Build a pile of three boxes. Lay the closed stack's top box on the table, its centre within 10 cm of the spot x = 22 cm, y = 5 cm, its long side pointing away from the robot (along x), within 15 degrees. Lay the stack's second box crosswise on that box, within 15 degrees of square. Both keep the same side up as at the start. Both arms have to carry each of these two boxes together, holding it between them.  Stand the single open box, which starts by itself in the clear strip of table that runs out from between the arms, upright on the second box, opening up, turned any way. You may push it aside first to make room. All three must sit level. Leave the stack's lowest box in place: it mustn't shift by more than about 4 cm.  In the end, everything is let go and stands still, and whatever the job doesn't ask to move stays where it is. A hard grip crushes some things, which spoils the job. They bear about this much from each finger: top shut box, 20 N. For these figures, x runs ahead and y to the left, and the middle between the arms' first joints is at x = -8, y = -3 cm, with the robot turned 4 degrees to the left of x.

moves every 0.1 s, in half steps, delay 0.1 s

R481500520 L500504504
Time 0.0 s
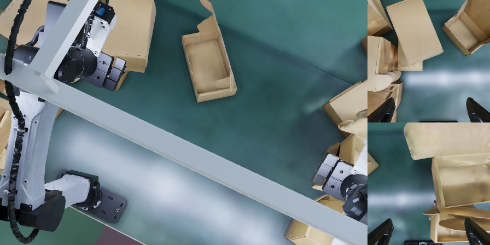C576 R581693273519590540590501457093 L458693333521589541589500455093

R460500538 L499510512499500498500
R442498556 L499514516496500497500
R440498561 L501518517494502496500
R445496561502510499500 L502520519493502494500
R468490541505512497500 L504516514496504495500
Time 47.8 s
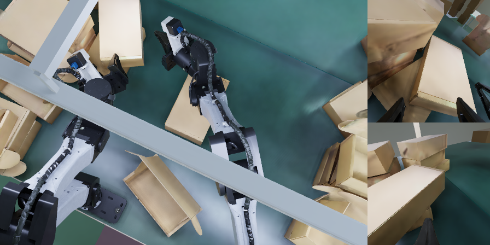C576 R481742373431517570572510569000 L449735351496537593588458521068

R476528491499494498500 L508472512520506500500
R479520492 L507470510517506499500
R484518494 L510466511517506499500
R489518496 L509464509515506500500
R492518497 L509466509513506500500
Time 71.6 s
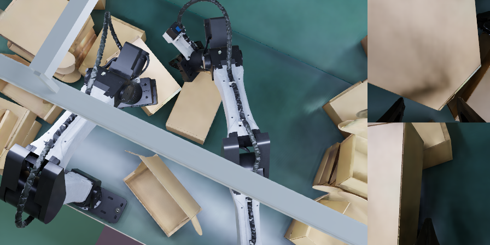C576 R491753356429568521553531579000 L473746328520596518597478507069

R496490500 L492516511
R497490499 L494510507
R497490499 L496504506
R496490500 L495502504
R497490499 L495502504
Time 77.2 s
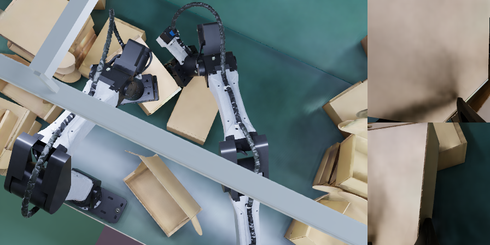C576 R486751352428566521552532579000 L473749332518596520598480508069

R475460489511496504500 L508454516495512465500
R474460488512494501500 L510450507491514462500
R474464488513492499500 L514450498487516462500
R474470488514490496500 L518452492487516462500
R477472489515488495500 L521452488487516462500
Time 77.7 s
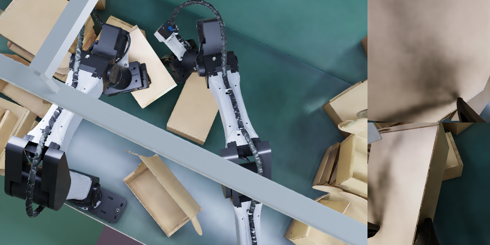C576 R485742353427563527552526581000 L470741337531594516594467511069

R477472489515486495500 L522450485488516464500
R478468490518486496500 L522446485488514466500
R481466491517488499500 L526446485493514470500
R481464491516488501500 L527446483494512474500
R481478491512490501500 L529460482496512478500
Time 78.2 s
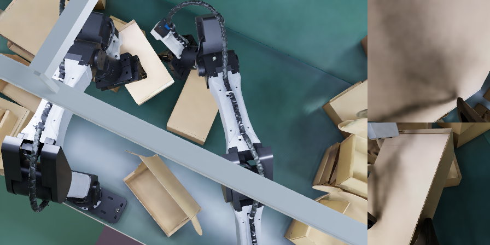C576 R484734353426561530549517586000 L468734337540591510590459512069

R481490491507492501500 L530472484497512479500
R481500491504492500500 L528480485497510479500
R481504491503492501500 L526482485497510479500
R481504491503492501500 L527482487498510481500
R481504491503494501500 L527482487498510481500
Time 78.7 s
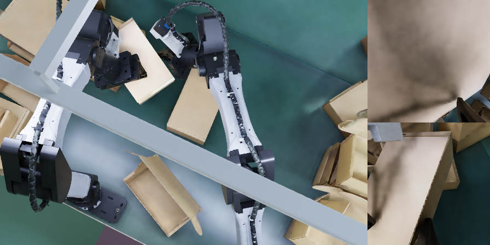C576 R484732353426560531548514587000 L469732337542590509590458511069

R481504491503494501500 L525482488498510481500
R481506491503494501500 L524484491499508483500
R482508489501494502500 L523484492499506483500
R482510489500494500500 L521486493500506485500
R481510487498494501500 L519486493500506485500
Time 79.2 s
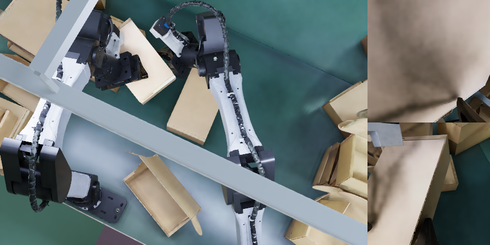C576 R484731354426559532548513587000 L470732336544590508589456510069

R481512487498494501500 L518488496500506487500
R482512486498494501500 L516488497501506488500
R482512486498494501500 L515488500501504488500
R482514486497494499500 L515488500502504490500
R482514484496494500500 L513488500502504490500
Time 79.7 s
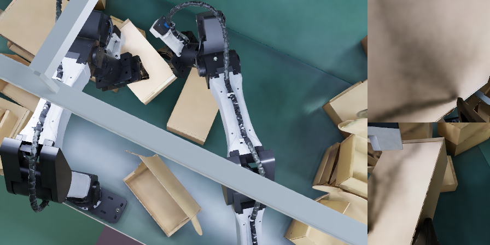C576 R484731354426559532548512587000 L470731335545589506588454510069

R482514484496494500500 L513488500502504490500
R491514480496492500500 L521488497502502490500
R499512478496492500500 L530486493502502490500
R519510469498488501500 L549482486505496491500
R539508460497484504500 L566478480506490493500
R552510451498478505500 L578478479510482493500
R554514446498472505500 L577486481512474497500
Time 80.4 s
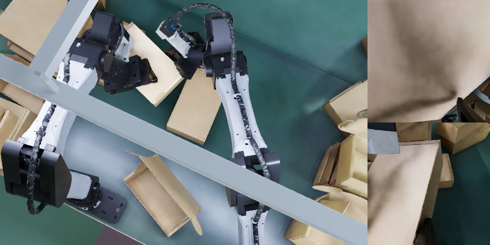C576 R490730353426559533546509588000 L478729331547588505588453510069

R555522443496468506500 L571498487511466499500
R558528440494468507500 L568504495510460502500
R561528443494468505500 L566504500510456502500
R562528444494468505500 L564502505512454503500
R562534444492468506500 L559506508513452505500
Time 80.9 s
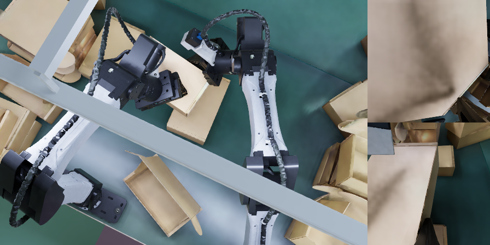C576 R504729347422558525534505594000 L496728322548587510586451517069

R562550440485470505500 L554514506512450507500
R560570439480474505500 L542528509512452507500
R553580442479478503500 L530538517511456508500
R543576449478484501500 L513542527511460508500
R535576457478490501500 L500542533513466509500
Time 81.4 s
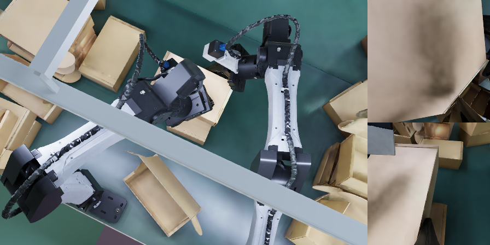C576 R515730341419557515519502598000 L511729315547587516582450527069

R529572462478492501500 L492540539516468510500
R527572463478496499500 L488540541517472512500
R527574463474498501500 L486540540517474512500
R522574463472498502500 L481538540517476512500
R519568469474500501500 L477534546518476511500
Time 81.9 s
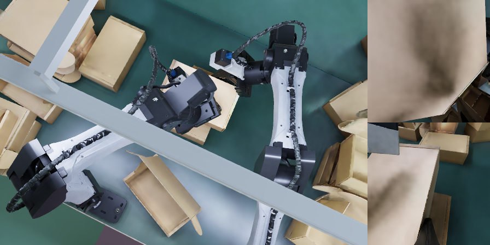C576 R519735338419557512515500599000 L515733313547587516581450532069

R516570468474500501500 L475534547518478511500
R514574469471500500500 L473536546518478514500
R514572469473500499500 L474534548519478513500
R513564472473500499500 L474526548520478510500
R512564470473502499500 L473524546520480510500
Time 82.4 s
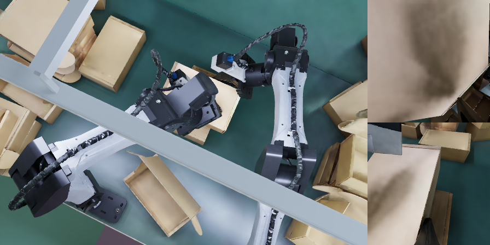C576 R519737338418556512514500599000 L516736313546587516580451533069

R512560470473502499500 L473520546518480511500
R512558470471502500500 L473516546518480511500
R513552472473502499500 L475514547520480510500
R513552472472502497500 L475512547520480510500
R513550472473502499500 L475512545520482510500
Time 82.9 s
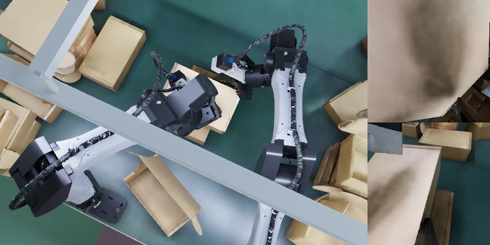C576 R519739338418556512514500599000 L516737313546587517580451534069

R511550473473500499500 L475510545518482511500
R511550471473500499500 L475510545518482511500
R511550471473500499500 L475510545518482511500
R511546471474500497500 L475508545520482510500
R511546471474502497500 L475506545520482510500
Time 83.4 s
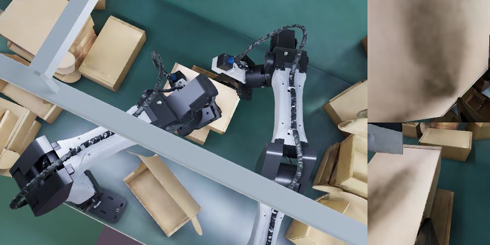C576 R520739338418555512514501599000 L516738313546587517580451534069

R511546471474502497500 L475506545520482510500
R511552471474502497500 L472510544520482510500
R511558471474502497500 L472514544520482510500
R511564471475500498500 L472518544518482511500
R511568473477500498500 L475518545520482510500
R515568480480502496500 L472522540517484512500
R517570483482502495500 L469526532514484516500
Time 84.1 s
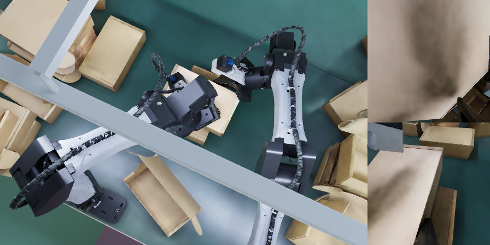C576 R520741337417555511514502599000 L515740312545588516581452535069

R521564488486502493500 L463532520508486518500
R524558495490504493500 L455540508503488521500
R529556504492504493500 L449542495498488525500
R535552513496504491500 L444544484495490527500
R538538524495506489500 L440528475495490527500
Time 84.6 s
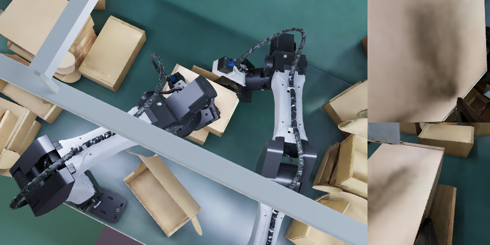C576 R520743337417555512515501599000 L515740313545588517580452535069

R541526536494510487500 L435514469497490526500
R536494530491520480500 L445484468496492520500
R528466518486528475500 L457456474498492514500
R524450509484534470500 L463442482497492512500
R520426510489536468500 L466438485497494512500
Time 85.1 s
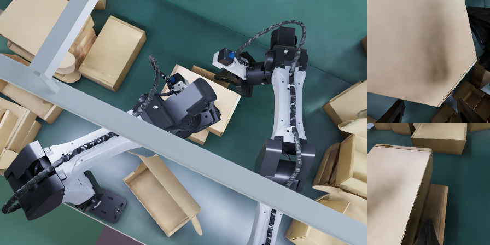C576 R521741341420559513521506598000 L516733311548586518579449533069

R524442513496530473500 L457474483493494519500
R532476516499522478500 L448506478491492524500
R540508519500518482500 L442530476489492527500
R541524521500514485500 L443534478490492527500
R541522521502512486500 L448530482491492524500
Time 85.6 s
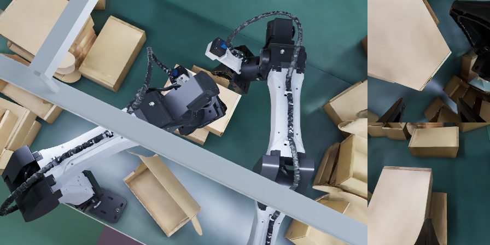C576 R518730340426565518530508595000 L518724311551584520578445531069

R540518519504510485500 L449528484490490522500
R532516516503508488500 L453526484492492521500
R526512512503506492500 L458524486493494519500
R517508508502504495500 L466522489494496516500
R508506503 L476520491495498513500
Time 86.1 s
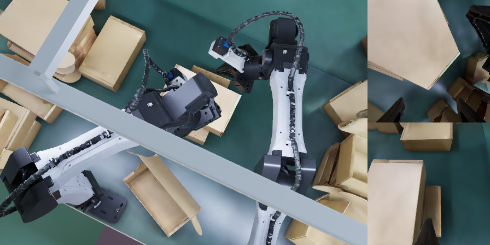C576 R522732342431569521534506594000 L514725310546587519580450535069

L484516494497498508500
R496500497 L492510497
R495500498 L497504499
R495500498
R497498499 L505496502
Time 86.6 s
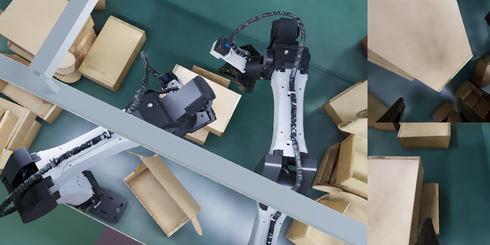C576 R523733342432570522535505593000 L511728309541590518582455537069

L505496502
L505496502
R497496499 L505496502
R498496501 L504496500
L504496500
L504496503
L504496503
L503496501
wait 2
R499472498 L501484502503504501500
R501446493 L501472502504506503500
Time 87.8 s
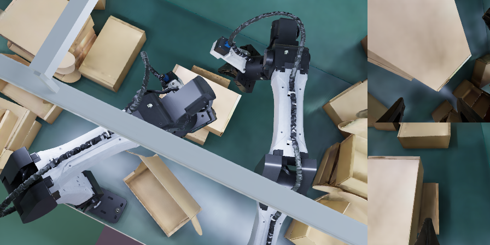C576 R523732342432570522535505593000 L511728309542589518581455536069

R505434469 L495460504506510504500
R509442443 L489458505507514506500
R512450422492498502500 L480464505507516510500
R518442415 L468470508508518512500
R517438413503498501500 L460474514510518513500
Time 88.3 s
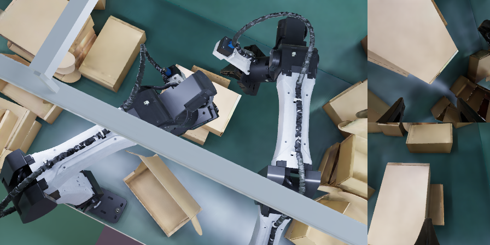C576 R524722336432570522535505594000 L512720309543588519583453530069

R515442409 L455478517510518513500
R509450410505498502500 L455480517510522513500
R503454412506498504500 L457478516512524512500
R501460411506498504500 L457480516512524512500
R492460416510500502514 L458480515511526510500
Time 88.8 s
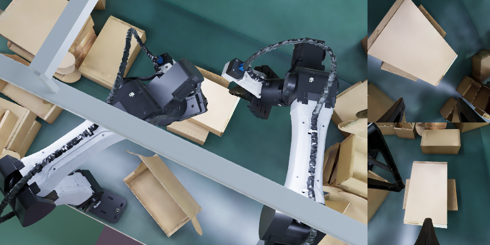C576 R527711319432569524535502594000 L504716314540589522587455520069

R483462415510502502506 L458480515511528510500
R474464417510502502500 L460480514511530510500
R466466423510504502500 L462480513514530511500
R460474428507508501505 L462480513514532511500
R453478432505510502505 L462480513514532511500
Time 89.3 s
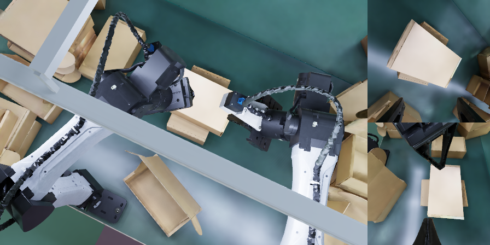C576 R524702302432567530537496593003 L497712318538589525591459505069

R446482437502512499506 L461480516514532511500
R446486441497516499500 L463480515514532511500
R448492445494518496500 L464480512513532509500
R449500449489522494505 L464480512513532509500
R449504453485526492500 L464478512513532509500
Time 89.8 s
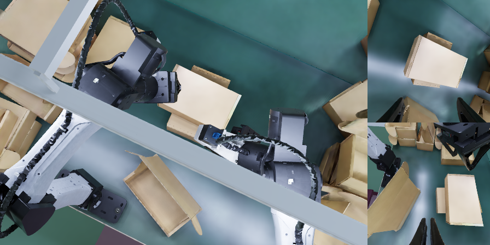C576 R511696286432565533539494592009 L489709323537589528593465489069

R449506457482528491500 L465478514516534510500
R450512459481530487505 L467478513516534510500
R454516462480532485505 L467480513515534508500
R456522463479534483500 L467478513515534508500
R460530466481536482505 L467478513515534508500
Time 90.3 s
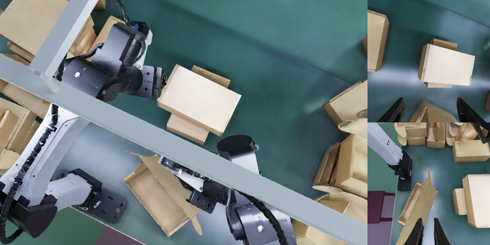C576 R496695272438572530544501590016 L481705327535588532592473472069

R460534466484538479505 L468478513515534508500
R461538468485538478500 L471478514513534509500
R466550474488540479505 L471478514512532507500
R471562480491540480505 L471478514512532507500
R471574485493540479500 L472484515511532508500
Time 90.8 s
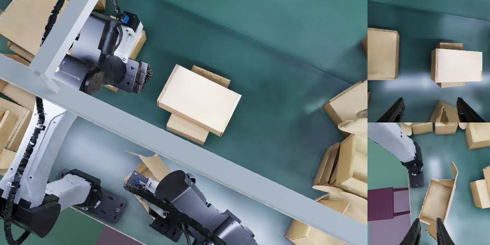C576 R484700259449582526552506585024 L473701331535587536589481457069

R470578492496536482505 L472488515510532507500
R469580499500536485505 L473488517508532507500
R470582503503534488500 L474490519508530507500
R470584507504532489500 L475488518507530506500
R472586511506528493500 L475488518507530506500
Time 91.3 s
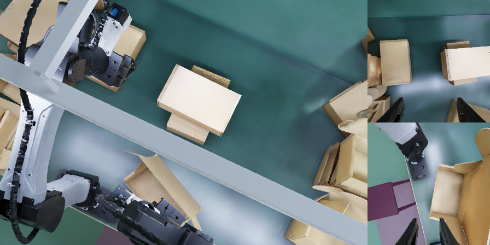C576 R478715251463590525563505577029 L466697335535585538583490445069

R473586513506526495500 L475488516506528504500
R480584523507524497507 L477488517506528504500
R486574531510520498507 L480492514505526502500
R491564537511518499500 L485492511503522501500
R493552536511514499500 L491496509502520499500
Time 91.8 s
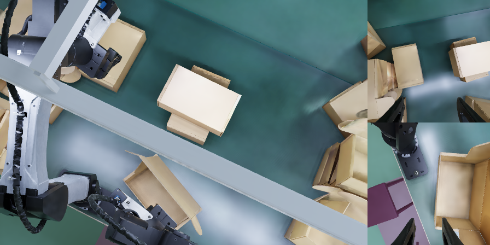C576 R476732250472593525571503571036 L459694340535585540577498437069

R494542534511512499500 L494496507499518498500
R496536533511512499500 L496498506499514498500
R499534531511510499500 L498498505498512496500
R503530530508510498500 L500500504498512496500
R505528529508508498500 L501500506498510496500
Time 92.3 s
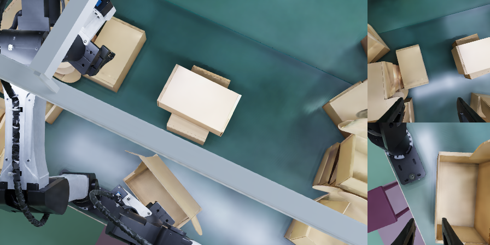C576 R474739252472592526573503568036 L456693341535584540574501433069

R506528526507508497500 L501500506497510495500
R507530523507506497500 L501500506497508495500
R506530522507506497500 L501500506497508495500
R505524520507504497500 L504502505496508495500
R504518518507504497500 L506502504496508495500
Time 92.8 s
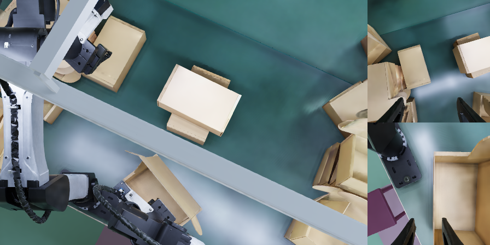C576 R475742254473592527575503566036 L454692342536584540573502431069

R503514516507504497500 L505504502496506495500
R505514515507504497500 L507504501496506495500
R505514515507504497500 L507504501497506495500
R505514515507504497500 L505502502497504495500
R506512513506504495500 L503502501
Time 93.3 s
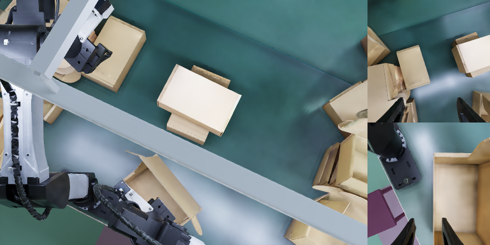C576 R475743255473592528575502566036 L455692342537584539571501430069

R505506511505502497500
R503502507
R502500504
hold
hold
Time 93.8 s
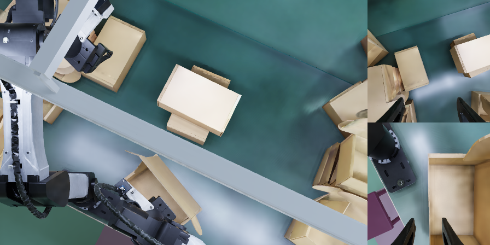C576 R475744256475592530576500565036 L455692342539584538570499429069

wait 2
R500518500
R502536504
R502536504
R497536504
R491532504
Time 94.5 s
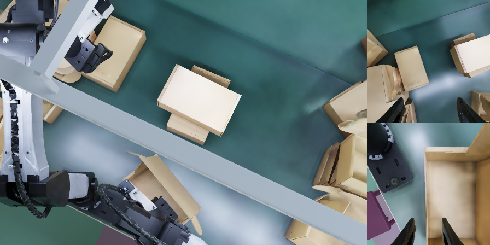C576 R477749257475592530576499565036 L455692342539584538570499429069

R490534502
R493532503
R493522503
R493518503
R494518501
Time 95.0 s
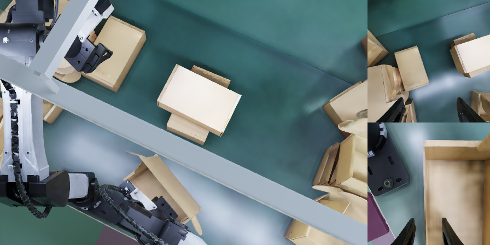C576 R476754257475592531576499565036 L455692342539584538570499429069

R496522500
R497524499
R497520499
R496514500500500500495
R496508500500500500495
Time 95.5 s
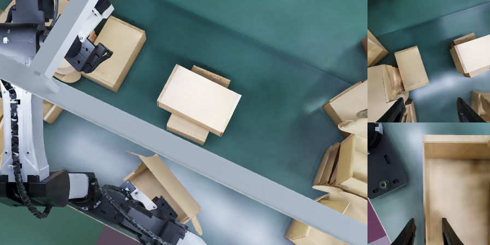C576 R476757257475592531576499565035 L455692342539584538570499429069

R497506499497500499493
R499506498497500499493
R499506498497500499493
R499504498497500499493
R499502498500500500493
